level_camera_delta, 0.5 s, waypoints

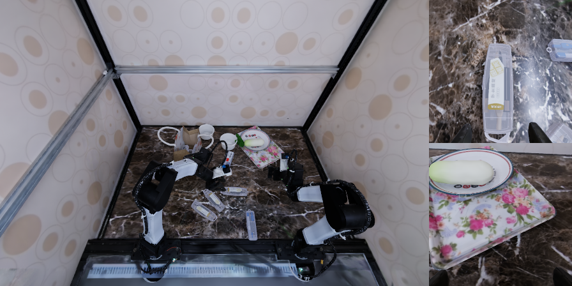R 353 821 520, -5 50 87, 100 -1 7, 95. L 54 824 410, 74 65 -14, -4 -17 -98, 49. Camera 892, 1 77 64, 100 -1 0

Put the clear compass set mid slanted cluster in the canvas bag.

R500500500 L518546497501501499516
